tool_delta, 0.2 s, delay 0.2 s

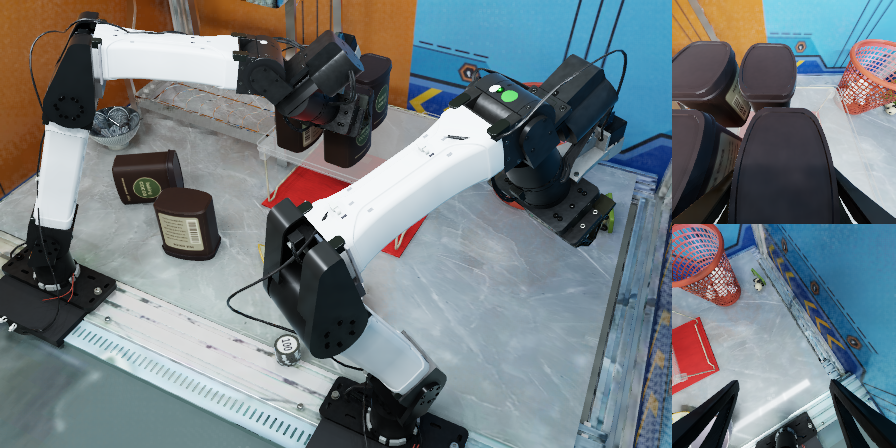R 277 527 582, 47 82 32, 56 0 -83, 93. L 18 585 899, 42 60 69, 86 -3 -50, 71. Camera 807, 0 68 73, 100 0 0

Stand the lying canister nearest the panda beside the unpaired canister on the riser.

R500500500500500500501 L500491497503499501459
